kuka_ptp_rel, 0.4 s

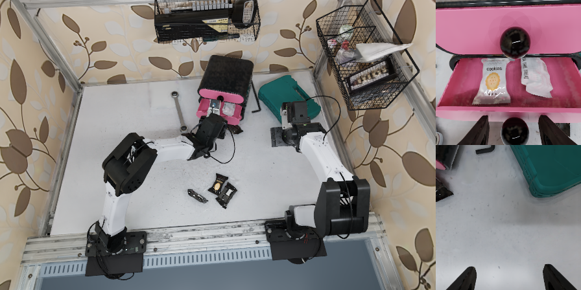R joints 0 72 50 -39 1 0, 305 -305 130, 49 0 -87, 0 -100 0, 64. L joints -49 121 75 12 -29 -16, 422 -66 106, 85 -25 -47, -30 -95 -2, 50. Camera -193 -37 969, 50 -3 -87, -8 -100 -1

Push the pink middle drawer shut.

R: GRIP(64.6)
L: PTP_REL {A1 2.24, A2 6.62, A3 10.37, A4 -3.38, A5 2.04, A6 1.18}
L: GRIP(49.1)
